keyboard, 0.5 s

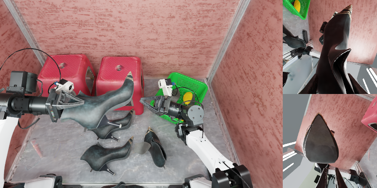R 13 503 376, -95 -25 16, -16 89 42, 12. L -197 455 310, 98 19 7, 18 -98 6, 49. Camera 891, 1 78 63, 100 -1 0

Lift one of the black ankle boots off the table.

R> x6 L> x44
